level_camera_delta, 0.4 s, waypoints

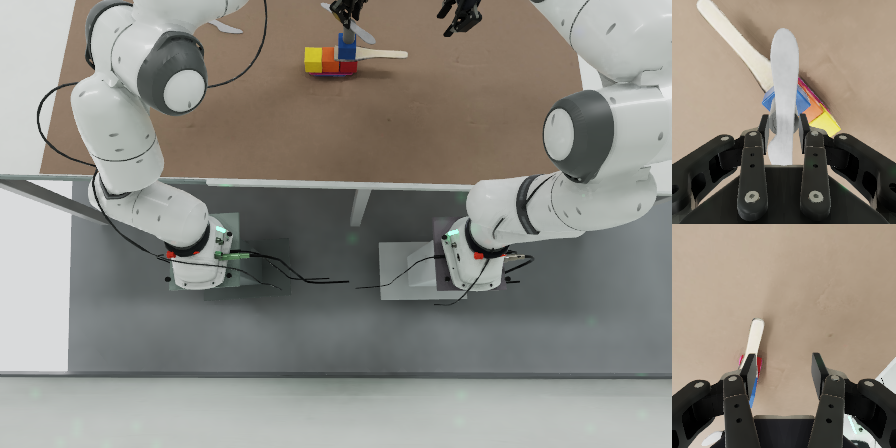R 278 799 691, -30 95 -7, 23 0 -97, 52. L 46 827 727, 0 100 0, -69 0 -73, 32. Camera 1028, 1 97 22, 100 -1 0

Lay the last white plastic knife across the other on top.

R500500500500500500499 L497482501500500500499
